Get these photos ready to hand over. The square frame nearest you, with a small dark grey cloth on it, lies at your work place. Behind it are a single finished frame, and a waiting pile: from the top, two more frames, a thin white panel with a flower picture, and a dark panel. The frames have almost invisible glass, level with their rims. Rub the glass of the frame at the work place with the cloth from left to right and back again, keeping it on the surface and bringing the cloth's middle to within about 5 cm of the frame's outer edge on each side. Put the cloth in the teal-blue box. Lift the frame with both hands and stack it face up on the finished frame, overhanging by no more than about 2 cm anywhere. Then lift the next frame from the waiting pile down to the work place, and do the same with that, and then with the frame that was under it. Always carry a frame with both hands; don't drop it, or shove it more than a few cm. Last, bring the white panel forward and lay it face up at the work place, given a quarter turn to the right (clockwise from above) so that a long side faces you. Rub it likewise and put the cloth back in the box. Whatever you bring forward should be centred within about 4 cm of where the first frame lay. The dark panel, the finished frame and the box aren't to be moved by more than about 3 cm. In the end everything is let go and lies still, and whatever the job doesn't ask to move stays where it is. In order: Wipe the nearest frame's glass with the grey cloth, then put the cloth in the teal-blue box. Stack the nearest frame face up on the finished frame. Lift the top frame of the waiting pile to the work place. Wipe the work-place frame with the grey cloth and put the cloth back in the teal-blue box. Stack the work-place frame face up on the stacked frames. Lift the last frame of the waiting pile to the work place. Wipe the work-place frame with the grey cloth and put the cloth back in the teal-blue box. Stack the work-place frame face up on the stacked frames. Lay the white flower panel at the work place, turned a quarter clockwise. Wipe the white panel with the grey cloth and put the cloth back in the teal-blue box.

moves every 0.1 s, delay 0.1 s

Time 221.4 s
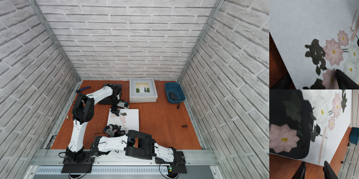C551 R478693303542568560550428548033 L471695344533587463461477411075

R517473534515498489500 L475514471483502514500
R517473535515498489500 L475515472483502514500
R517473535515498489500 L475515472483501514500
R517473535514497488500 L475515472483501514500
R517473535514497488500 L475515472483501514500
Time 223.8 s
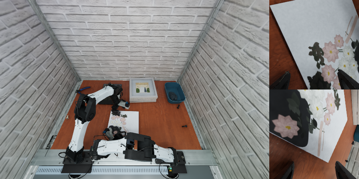C551 R477693299540571558555431547077 L472695345534586462459478412082

R538445531503506501510 L460495505503482503500
R545448536503507501500 L458499506504480503500
R552457540503507499500 L459502508505478503500
R553467540503505499500 L460503510506478502500
R553475540503504499500 L461503510506478502500
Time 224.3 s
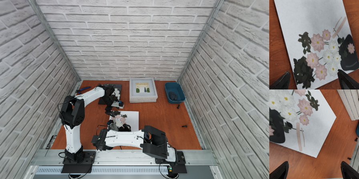C551 R484678305534578553569441543091 L462688341542585470474479406082

R552481541503504500500 L461502511506478502500
R550484542503503501500 L460502510506477502500
R550488542503503501500 L460502509505477502500
R551490541503503500500 L459504509505477502500
R551491539503502499500 L459504510505478503500
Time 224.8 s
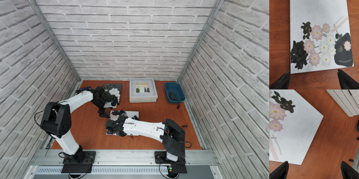C551 R499675317529582549578450537091 L451684339551584485495486401082

R552491538503502499500 L458506509504478503500
R542492529503501497500 L466508510503482504500
R543492528503501497500 L466508509503482504500
R545494529502501497500 L464508508502481504500
R553495531502503497500 L458506506502478503500
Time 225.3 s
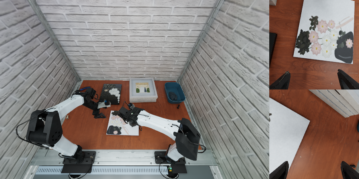C551 R510674328525585547584457534091 L442682338555583499513490401082

R547493526502503496500 L463506507502481504500
R545494524502502496500 L464507507502482504500
R546495524501501497500 L463507505502481504500
R553496527500503498500 L457507504502478503500
R547495521501503497500 L463507505501481504500
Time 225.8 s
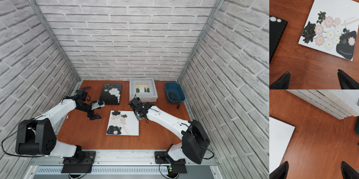C551 R522674339521586546588463530092 L433679337556582512530493405082

R544496520501502497500 L464506506501482503500
R545498520500502497500 L462507505501481503500
R553498524499504498500 L456507502501478503500
R547498518500504497500 L463507503501482503500
R544498517499502497500 L464506503501482503500
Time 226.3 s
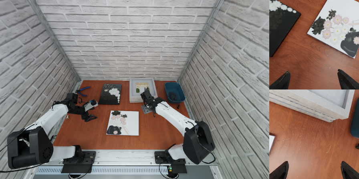C551 R535673349518588545592469524092 L423677336554580525547496412082

R543497520499502498500 L462507502500481503500
R550497524499504499500 L457507500500478503500
R544497520499504498500 L463507502500482503500
R541499519499503498500 L464507501500482502500
R543500520498503499500 L463507501500481502500
